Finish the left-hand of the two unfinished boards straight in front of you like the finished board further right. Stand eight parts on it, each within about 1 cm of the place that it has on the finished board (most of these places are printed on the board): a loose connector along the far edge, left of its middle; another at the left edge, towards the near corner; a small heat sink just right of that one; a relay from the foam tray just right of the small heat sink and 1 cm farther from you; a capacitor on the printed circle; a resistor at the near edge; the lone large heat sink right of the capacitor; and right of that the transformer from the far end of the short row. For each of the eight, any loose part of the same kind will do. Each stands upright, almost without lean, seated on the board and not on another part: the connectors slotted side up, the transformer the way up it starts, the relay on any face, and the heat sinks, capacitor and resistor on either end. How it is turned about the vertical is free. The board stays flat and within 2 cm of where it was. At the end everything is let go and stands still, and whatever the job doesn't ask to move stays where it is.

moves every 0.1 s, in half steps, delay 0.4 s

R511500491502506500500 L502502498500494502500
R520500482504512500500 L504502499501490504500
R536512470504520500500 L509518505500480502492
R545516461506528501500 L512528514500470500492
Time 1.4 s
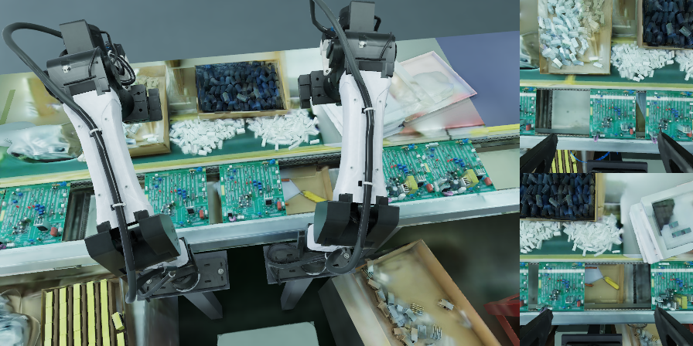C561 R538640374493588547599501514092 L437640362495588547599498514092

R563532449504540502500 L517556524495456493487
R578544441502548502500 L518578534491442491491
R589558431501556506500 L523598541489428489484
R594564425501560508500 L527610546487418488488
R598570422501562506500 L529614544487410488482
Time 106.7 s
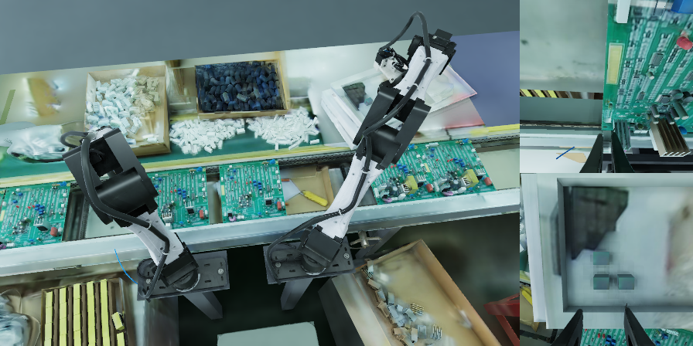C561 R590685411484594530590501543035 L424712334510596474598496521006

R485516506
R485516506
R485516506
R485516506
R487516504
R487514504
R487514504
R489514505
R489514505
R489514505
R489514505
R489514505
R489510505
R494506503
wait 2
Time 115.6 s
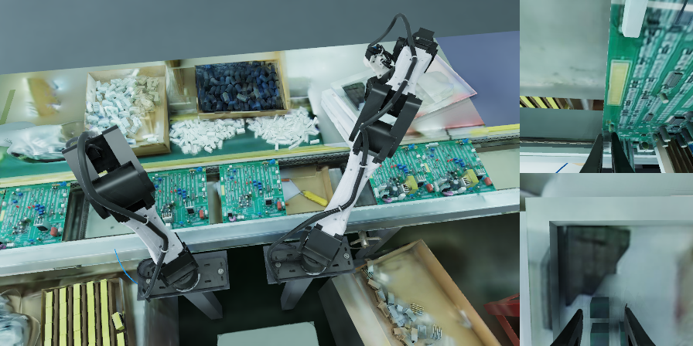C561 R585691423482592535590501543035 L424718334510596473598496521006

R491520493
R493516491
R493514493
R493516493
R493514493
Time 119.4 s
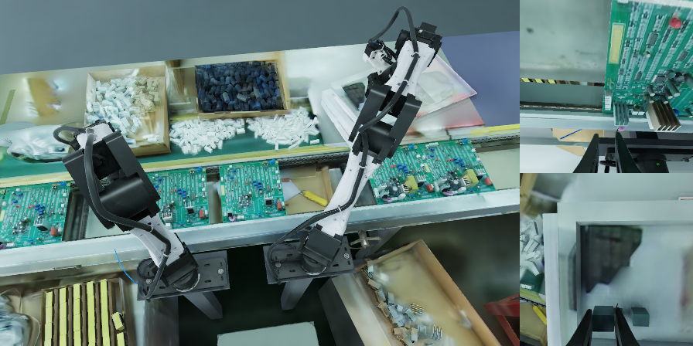C561 R582684419478592533590506544018 L423705333510596472597497524013

R358488428511450495490 L428456429511416522500
R362486428511452495490 L431460427511416522500
R362488428510452497490 L431464427511416526500
R364490431510454499490 L437468420511416526500
R364494429510456499490 L444470414511416526500
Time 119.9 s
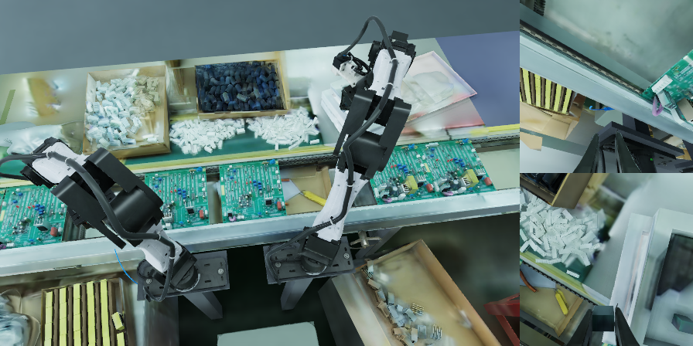C561 R555684403469591527574505567018 L408698317512598483569504572013

R368496431508458497490 L463482407509416521500
R374500430509460495490 L480494403510416519500
R375500432509460495490 L490504406510416519500
R376502430507462495490 L498512407508416517500
R373500432506464497490 L502530422508418513500
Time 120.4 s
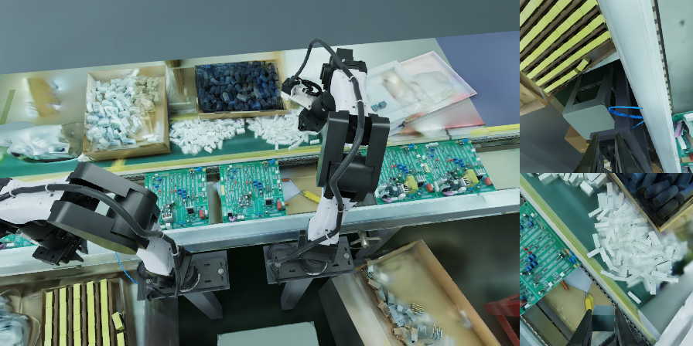C561 R527686389463591517551505586018 L399696300510599491523506597013

R375502434506466497490 L503546430509418511500
R370498441506466497490 L511588445509446505516
R367496449506466499490 L516624456508472499516
R365500449506468499490 L525640479507492495519
R363504451506468499490 L527636495507500495511
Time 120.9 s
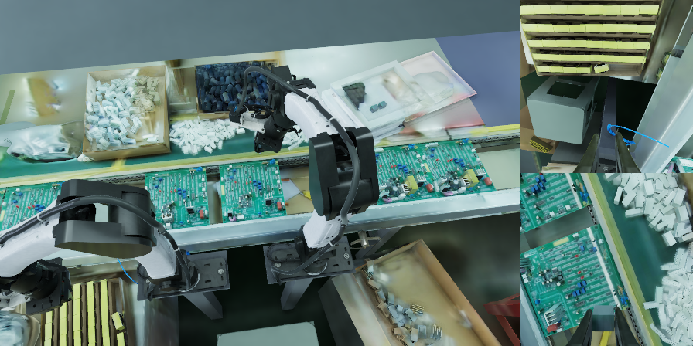C561 R496690373459591505519503598018 L395700279501600498466503594013

R363502449506468499490 L525618497503502494514
R363500451508468501490 L528608489499502492509
R373498454508470501490 L526590489497502494511
R380498457506470501490 L524580489497502494507
R392496460504470502490 L521568493
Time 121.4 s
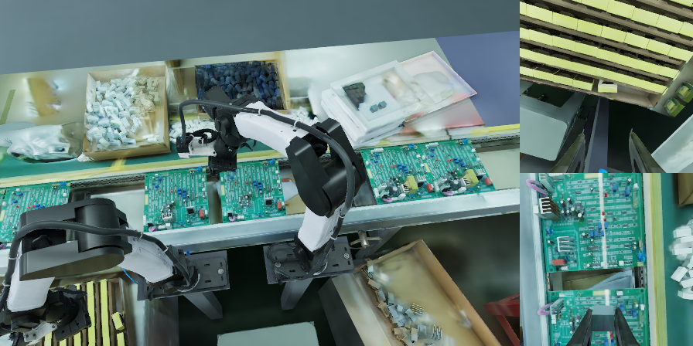C561 R467693356460591492488503599018 L396726271498600499449500586041

R400494459501470504490 L519564494
R416498465501470504490 L515554506502502498500
R423498470501470506490 L510548515506502499500
R448522483504482502490 L508532515506502501500
R467546492506492499490 L504522513
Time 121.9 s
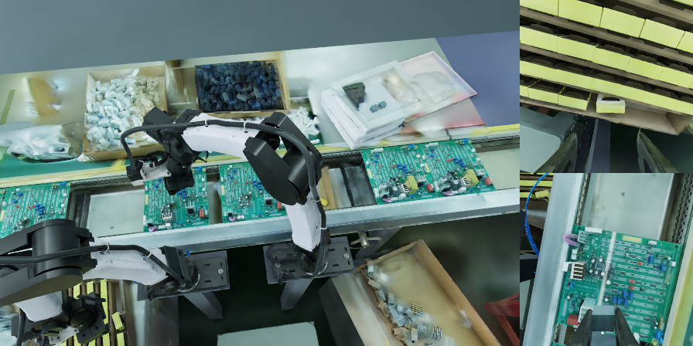C561 R439697342464591481463504593018 L398747271500600499449501586054

R482548500506498499490 L503510508
R498548502506500497490 L501506508
R506536503504502497490 L501502506
R505524505504502497490 L499502506
R503514506 L499500506
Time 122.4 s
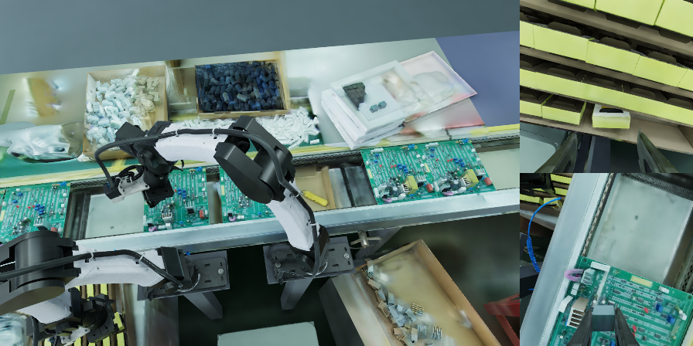C561 R428704337466591477452504588018 L400754272500600500449500586054

R501506506 L499500506
R501504506 L499500506
R501504506 L499500506
R501504508 L499500506
R501504508 L500500504
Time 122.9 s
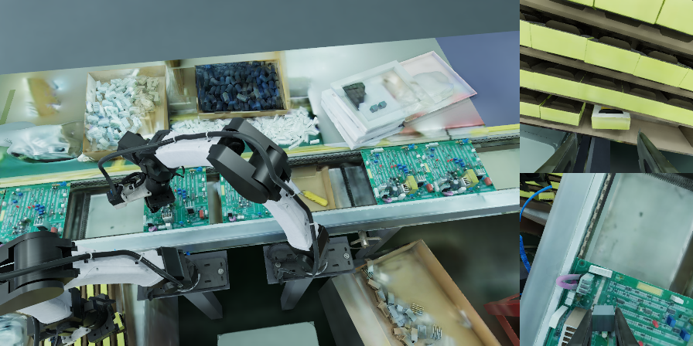C561 R429708336466591477452504588018 L400754272500600500449500586054

R501504508
R501504508
R501504508
R501502506
R501500504
hold
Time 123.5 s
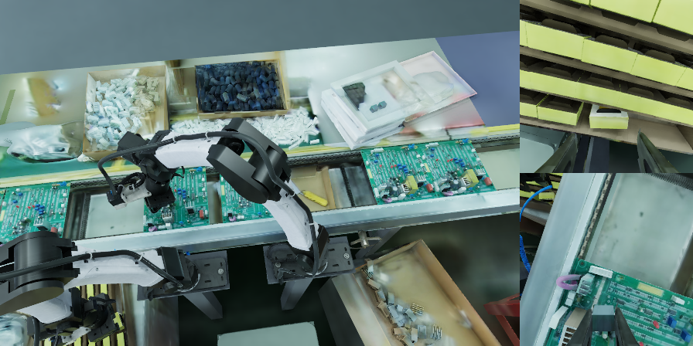C561 R429709336467591477452504588018 L400754273500600501449499586054

hold
hold
R496496503 L502504502
R489492505502500502490 L502506502
R485488506503500504490 L502508502
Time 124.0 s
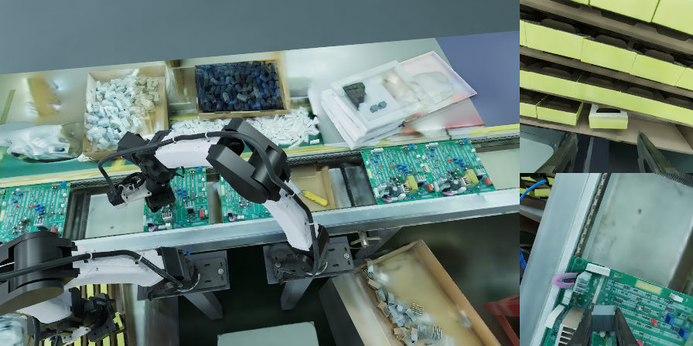C561 R429709337467592479453503588018 L400754273500600501449499586054

R481484510503500506490 L503508504
R476480511503500506490 L501508504
R476482511503500506490 L503512504
R479486509503500506490 L503516504
R483492508 L505518505
R483492508 L505518507
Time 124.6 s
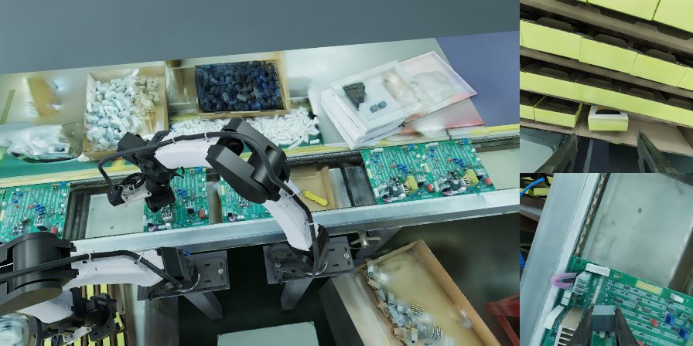C561 R429709337467592479453503588018 L400755273499600501450499586054

R485492506 L503512504500500498500
R487492506 L503510504
R492496503500500502490 L502510502
R498502500 L500512502
R502506498498500498490 L500514500
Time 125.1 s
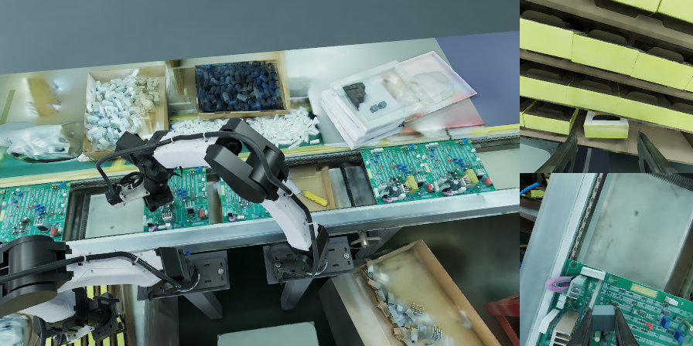C561 R428710338467592480453502588018 L401758274500600501450499587054

R504508499 L500512500
R504508499 L500512500
R504506497 L504512500
R502504498 L504510502
L506506503
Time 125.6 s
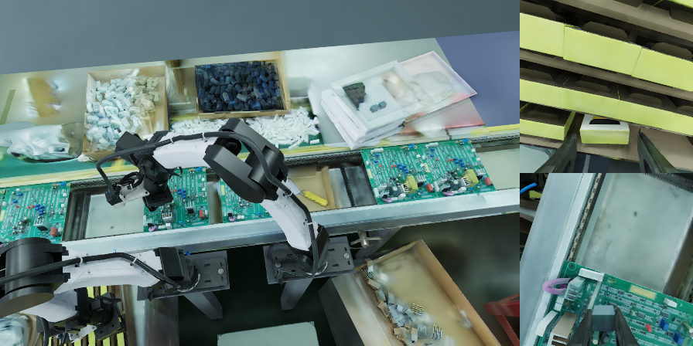C561 R427710338466592480453502588018 L401760274500600501450499587054

L506504503
L506504503
L506504503
L506504501
L506504503
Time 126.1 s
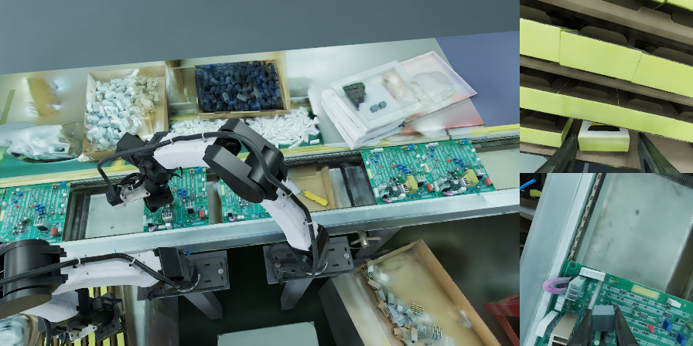C561 R428711338467592480453502588018 L400761274498600501450499587054

L506504503
L506504501
L506504501
L506504501
L506504501
L506504501
L506504501
L504502500
L504502500
L504502500
L504500500
L504500500
L504500500
hold
L504500500
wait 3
R500504500 L502500500500502500500
R500508500 L502498498
R500512500 L502496498
R502516498 L500494496500504502500
R502518498 L504498499500502500500
R502518498 L508500503
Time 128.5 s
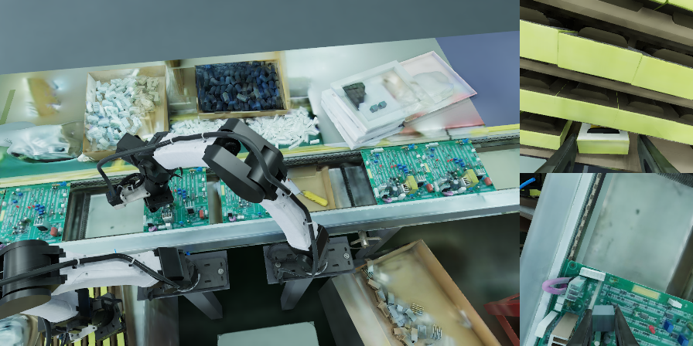C561 R428711338467592480453502588018 L400762274499600501450499587054

R502516500 L508500503
R500514500 L508500503
R500508500 L504500500
R500504500
hold
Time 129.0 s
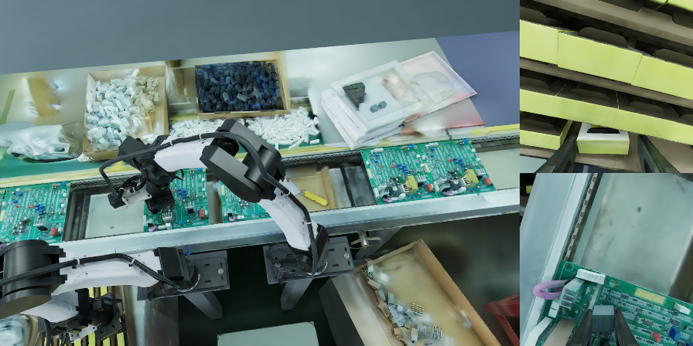C561 R428714338467592480453502588018 L400762274499600501450499587054

L504500500
L504500500
L506500501
L506500501
L506500501
L506500501
L506500501
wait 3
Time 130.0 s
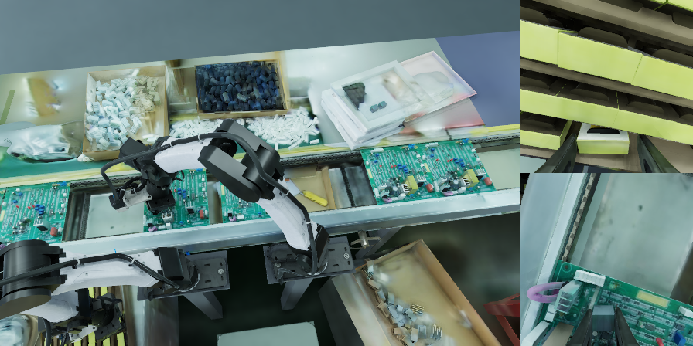C561 R428716338467592480453502588018 L400762274498600501450499587054

R500500500500500500514 L502500500500500498480
R502500500500500500507 L502500500500500498480
L500498500502500498489
L500498500502500500491
L500500502500500500491
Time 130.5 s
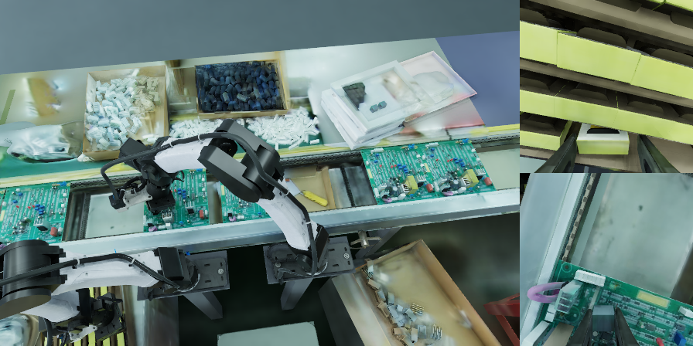C561 R428716338467592480453503588021 L400762274498600500451499587045

L500500502500500498491
hold
R489464505503500504500 L496484498500500500490
R481432510505500511500 L492470497500500502490
R481414510507500511500 L490456497
R476400511508500515500 L492446497
R492380519508500515506 L492428497
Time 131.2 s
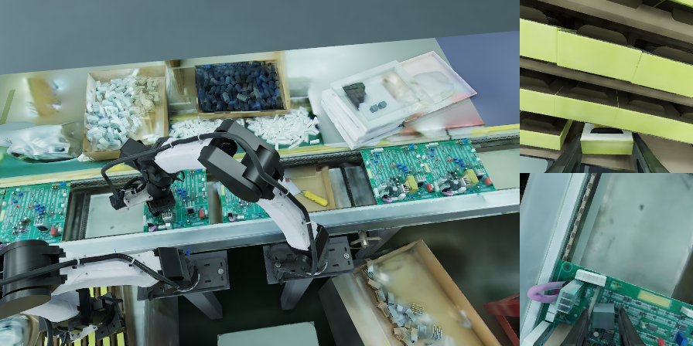C561 R428716338467592479453503588025 L401762274498600500451499587043

R505366527508500515506 L493412495
R553396545509504507500 L481388492497500506490
R599434563510508501500 L467374488495500509490
R638464576509510495500 L434350478491500521490
R652482575509508491500 L417330471489500527490
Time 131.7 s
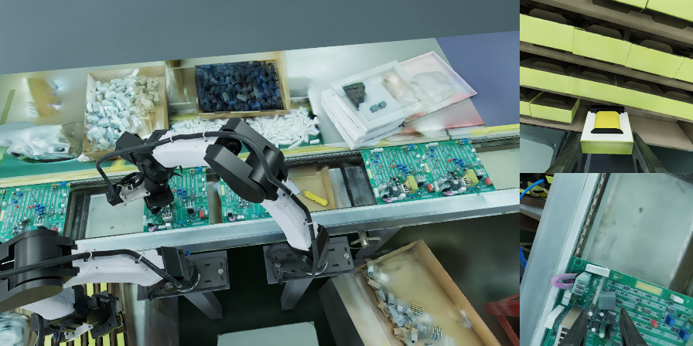C561 R429708337469593478453505588029 L401753274500600501451499587043

R650480577511506493500 L417320473489498527490
R648476577513504494500 L424318478489498525490
R650474577515502492500 L432328512491500525490
R650478577517502492500 L436336542493502525490
R651476581519500490500 L449370588495506524490
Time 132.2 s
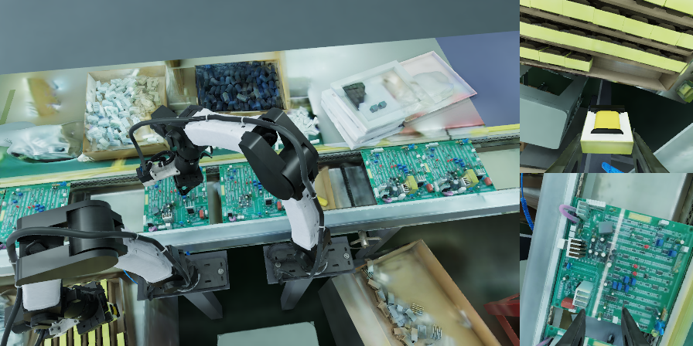C561 R455700350472594481462508592030 L404724276507600504451500587043

R651474583519500490500 L455400617497506524490
R651478585518500488491 L494436632498506518490
R652484588516498486491 L526456634498502514490
R654482588516498484495 L558462620498500514490
R656484588514498484500 L581468609499498512490
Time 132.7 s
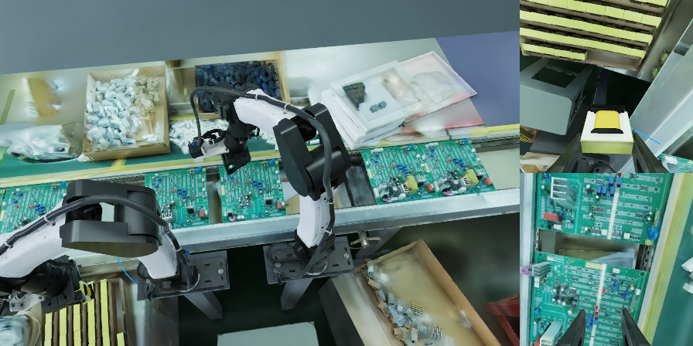C561 R482699364475596485471507595030 L400700286504600502458500591043

R652490577510498483500 L594468590500496514490
R646490573510496483500 L596470583502496516490
R633488565508496483500 L596472572502494516490
R626488558508496483500 L590474570504492515490
R610492552508496485500 L574470572506488515490
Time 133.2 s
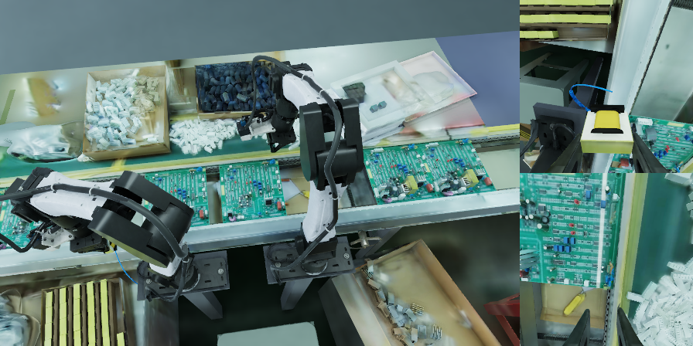C561 R513698380480598491480504598022 L413695313504600499473502596043

R601496543506498487500 L561466574510486513490
R579518528501498488500 L549470573512486514490
R563540516499496490500 L541474574516488514490
R533548508499496490500 L530500554513488512490
R514548500497496492500 L520522537509486509490
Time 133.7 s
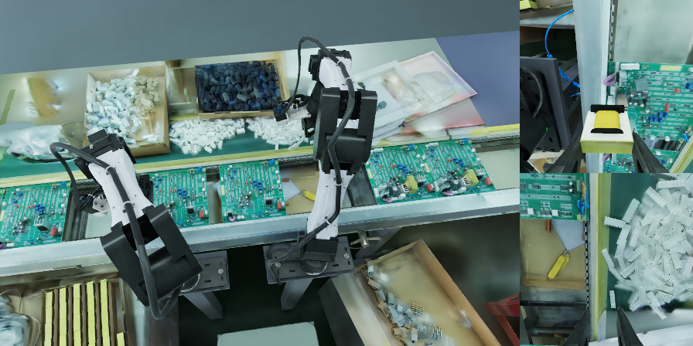C561 R537698393485599496484502599022 L436692328500600498483502599043

R507536491495496491500 L514532520505488505490
R509524493495498491500 L515534512504490499490
R509512495497498492500 L506518515506492499490
R508506497497498494500 L504508517508496499490
R509506495497498494500 L502498516508498501490
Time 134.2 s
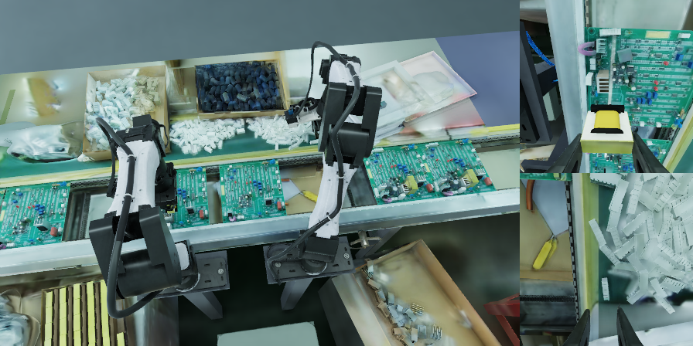C561 R544706396487599496484502599022 L446696336498600498481501598043

R508504497497498494500 L502492516510498501490
R508504497499498494500 L500490518510498501490
R508504497499498494500 L500490518510498501490
R509502495497498494500 L500488520510498501490
R509500495497498494500 L500488518510498501490
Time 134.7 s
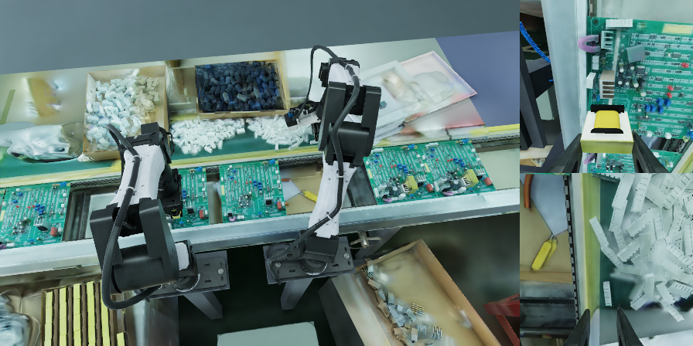C561 R544708395488599496484502599022 L447701336499600497479502598043

R508500497499498494500 L500488518510498501490
R508500499499498494500 L500488518510498501490
R508500497497498494500 L500488518510498501490
R508500497497498494500 L498488520510500501490
R508500499499498494500 L498488516508500501490
R508500499499498494500 L498488514508500501490
R508500497499498494500 L498488514508500503490
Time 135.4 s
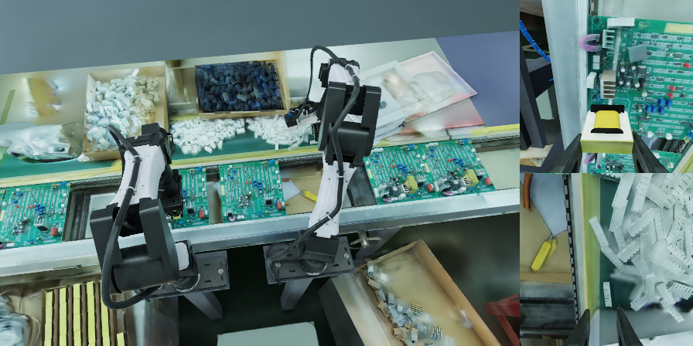C561 R544708395488599496484502599022 L447701336499600497479502598043

R508500497499498494500 L498488514508500503490
R508500497499498494500 L498488514508500501490
R508500497499498494500 L496488514508500501490
R508500497499498494500 L496488514508500501490
R508500497499498494500 L496488514508500501490
R508500497499498494500 L496488514508500501490
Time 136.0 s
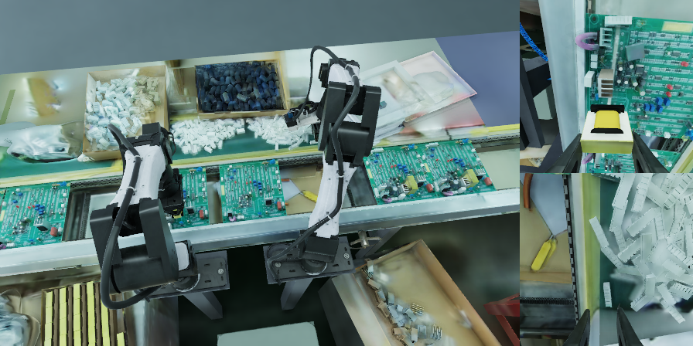C561 R544708395488599496484502599022 L448701336499600498479502598043

R506500497499498494500 L496488514508500503490
R504500497 L496488514508500503490
L496488514508498503490
L496488514508500501490
L496488514508500501490
L496488514508500501490
R500502504 L496490514508500501490
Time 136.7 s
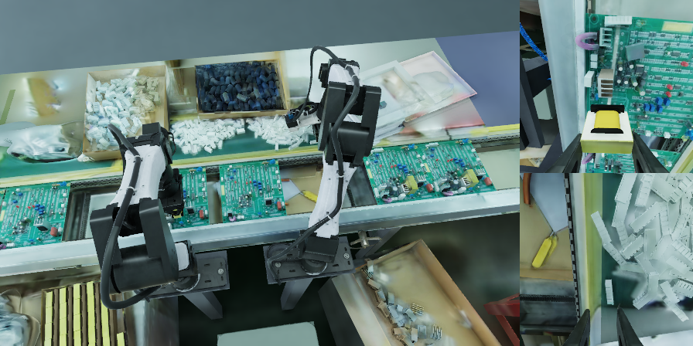C561 R545708395490599495484503599022 L448701336499600498478502598043

R499508506 L496492516508500501490
R499508506 L496492514506500503490
R499514506 L497494512
R499518506 L499494512
R499522506 L499496512
R497524506 L498498514
R498520504 L497498512
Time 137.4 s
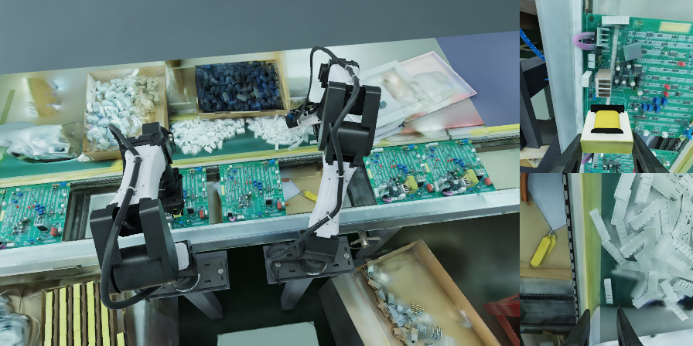C561 R545709396491599496484503599022 L448701337499600499478501598043

R498520502 L497498510
R498520500 L499498508
R498522500 L499498508
R498520498 L497498508
R498518498 L497498508
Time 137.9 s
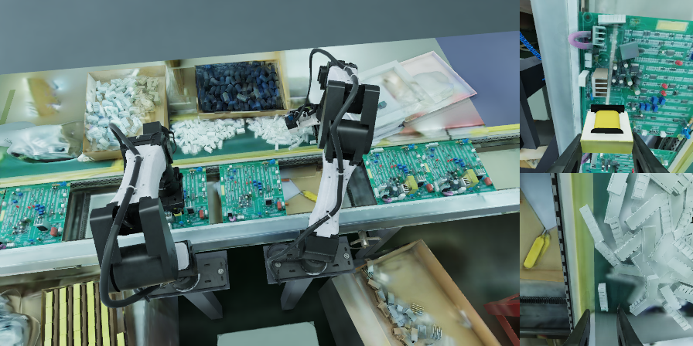C561 R545712397491600496483503599022 L448701338499600500478500598043

R498516498 L497498506
R498514500 L497498506
R498512500 L497498506
R498510500 L497498506
R498508500 L497498506
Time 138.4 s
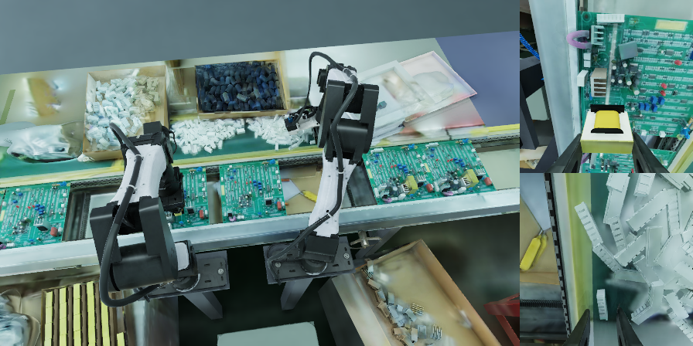C561 R545714397491600496483503599022 L448701338499600500478500598043

R498508500 L497498506
R498506500 L498498504
L498498504
L498498504
L498498504
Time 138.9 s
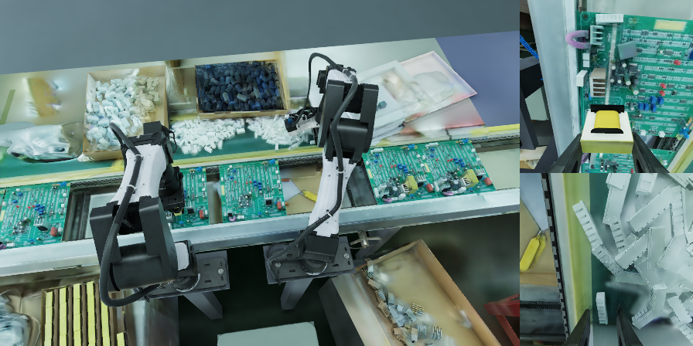C561 R545715397491599496483503599022 L448701338499600500478499598043

L498498504
L498498504
L498496502
L498496502
L498496502
L498496502
L498496502
L498496502
L498496502
L498496504
L500498502
L500498504
L498498502
L498496502
L500498502
L500498502
L498502502
L498506502
L498512502
L500518500
L501518494
L501524488
L501526488
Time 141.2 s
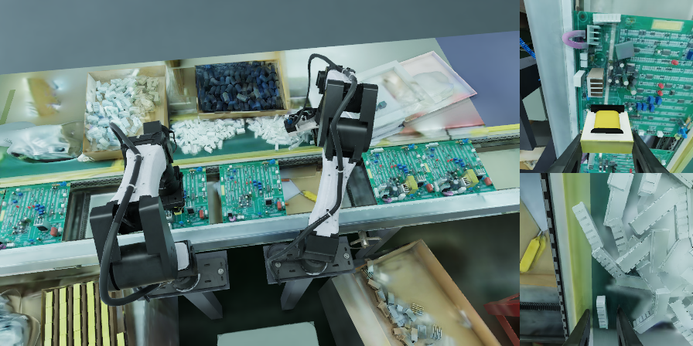C561 R545716397491599495483504598022 L447702339498600502478498598043

L501524488
L501524488
L501524490
L501522488
L502524486
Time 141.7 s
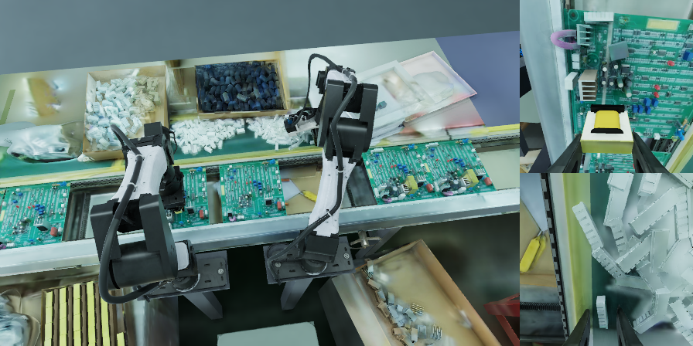C561 R545716397491599495483504598022 L447704340498600503478496598043

L501526488
L501522488
L502522486
L501524488
L501524488
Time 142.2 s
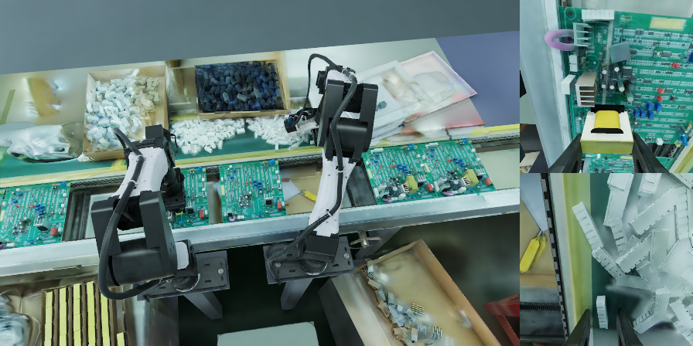C561 R545716397491599495483504598022 L447706340498600503478496598043

L502522486
L502522486
L502518486
L502516486
L501512488
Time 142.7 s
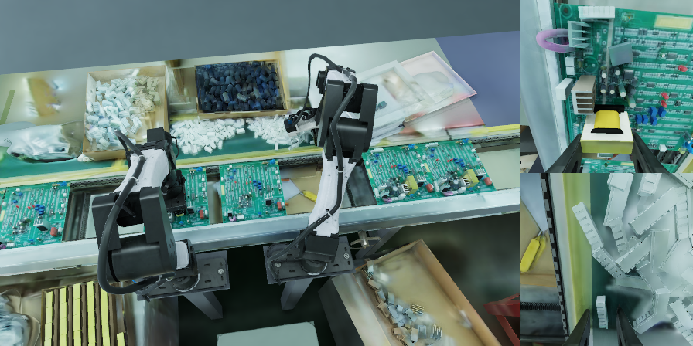C561 R545716397491599495483504598022 L447709340498600503478496598043

L501512488
L501512488
L501512488
L501512488
L501512488
L501512488
L501508490
L500504496
hold
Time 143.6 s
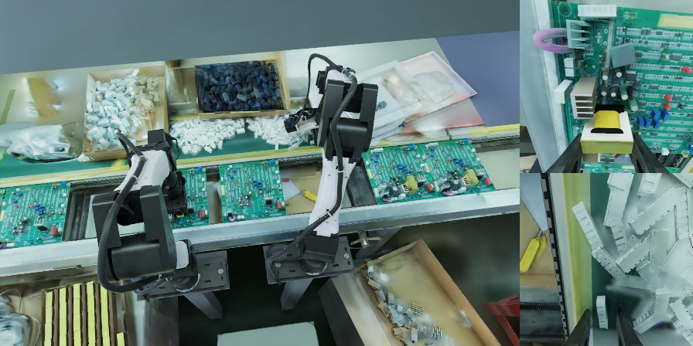C561 R545716397491599495483504598022 L447710340498600503478497598043

hold
R500500500500500500478 L500502498500500500514
R500500500500500500478 L500500498500500500507
R500500500500500500494 L500500498
R500500498498500500494
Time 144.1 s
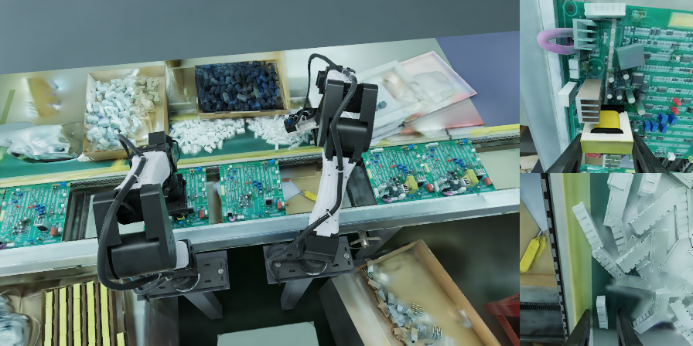C561 R545716397491599495483504598022 L448711339498600501478498598043

R500500498498500500494
hold
hold
R501472508506500499494 L497482506504500500500
R502444516510500499494 L496464514508500501500
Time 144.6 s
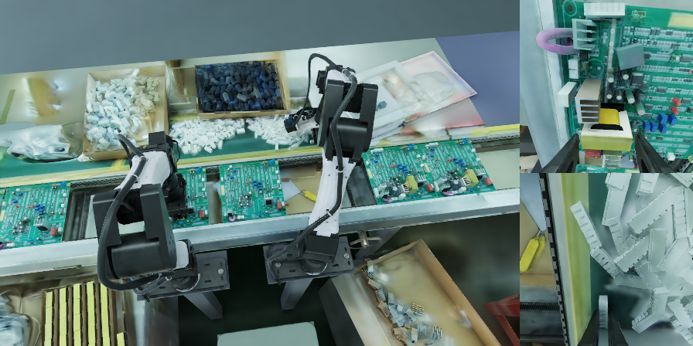C561 R545716397491599495483503599006 L448711339498600501478498598050

R502430514510500499494 L496450516508500501500
R502424512512500498494 L495438524510500501500
R492406501512502503494 L499422526510500501500
R482388496513502508494 L500408528510500501500
R472388478511508509494 L504418563518518516500
R465398461509514511494 L510438594523536529500
R461414455506518513494 L524454616523550539500
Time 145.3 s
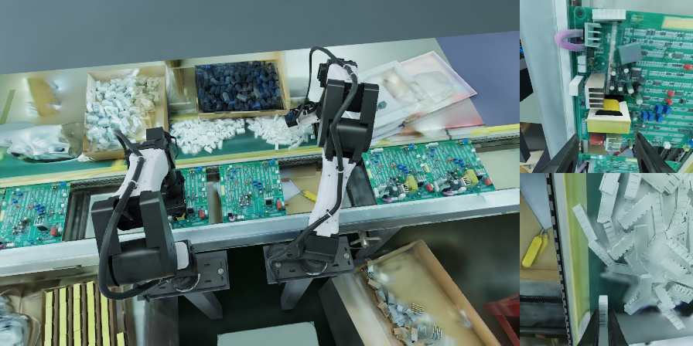C561 R545709397491599494483504598006 L448704338499600500478500598050

R461428455504522513494 L530462631525554543500
R474476467501518506494 L535462637524558547493
R488516480500512500494 L533460637524560549493
R494534485496508500494 L533460637524562549500
R498530486494506499494 L531458635526564552500
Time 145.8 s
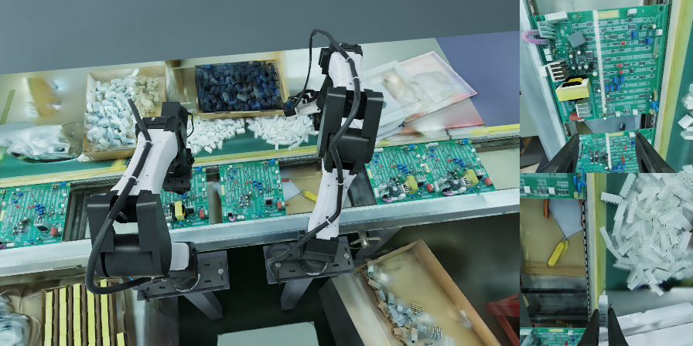C561 R541693393488599497487501599006 L452694352487598512499488599050

R500520486494506499494 L533456635524566553500
R500516488494506499494 L534456633521566555500
R500512488494504499494 L534456631519566557490
R500510488496504500494 L534458627517566557490
R499508490 L535460619515562554495
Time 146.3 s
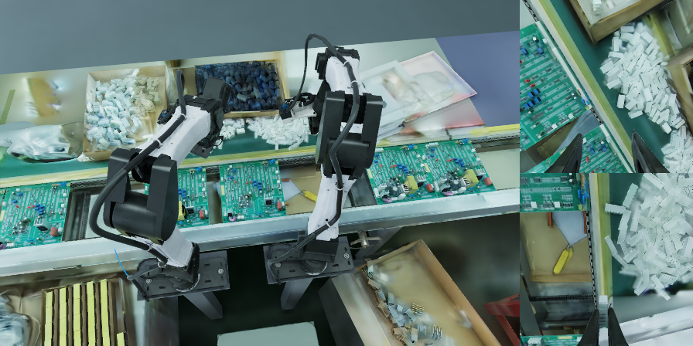C561 R539695390487599498491501600006 L463689380472588539543475587043

R499508490 L534464611514558552500
R499508490 L524472598510554548500
R501508490 L515478589509550543500
R501508490 L504500567501544538500
R499508490 L498522548496538536500
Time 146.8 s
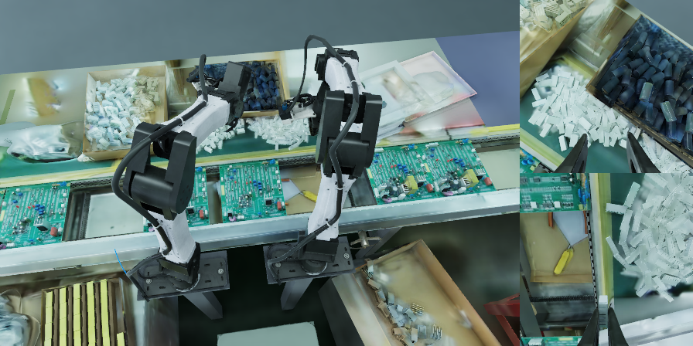C561 R539695390487599497491502600006 L472684407469570565579480559034

R499508490 L498522550497526524500
R501508490 L501518555500518514500
R501508488 L511540538497512506500
R501508490 L521548523496510500500
R501508488 L521538513498508498500
